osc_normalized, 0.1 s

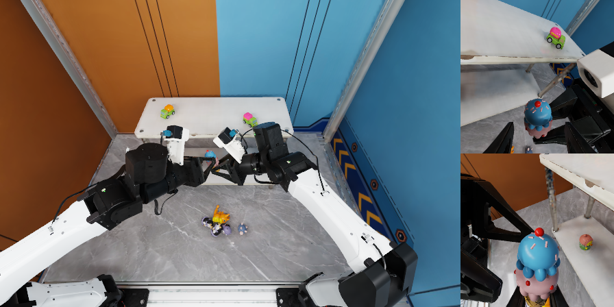R 299 -20 307, 20 88 -43, 93 -31 -21, 24. L 294 9 348, 70 -61 -36, -43 -77 46, 54. Camera -54 -63 796, 64 0 -77, 0 -100 -1

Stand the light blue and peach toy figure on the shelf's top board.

[0.000, 0.000, 0.000, -0.004, 0.003, -0.003, 0.72, 0.015, -0.010, -0.015, 0.007, 0.009, -0.001, -0.12]
